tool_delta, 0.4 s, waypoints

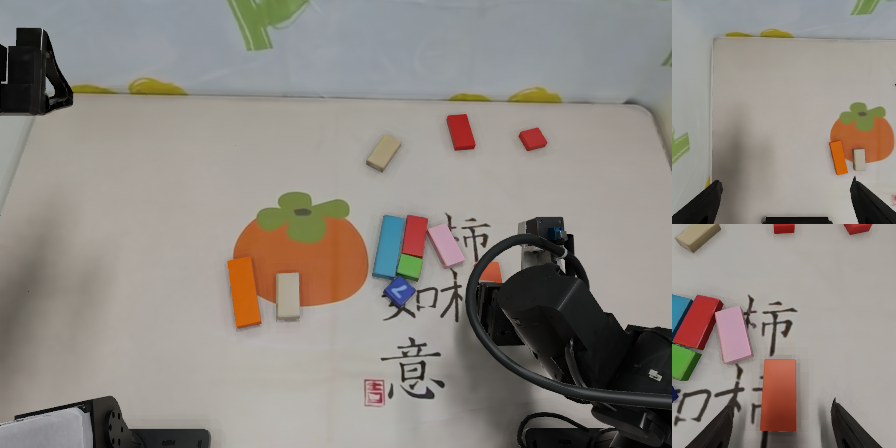R 225 569 203, -4 71 70, 100 2 4, 68. L -274 309 277, 3 90 43, 100 -2 -2, 92. Camera 619, 1 89 45, 100 -2 0

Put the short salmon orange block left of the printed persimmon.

R484496536497499499499
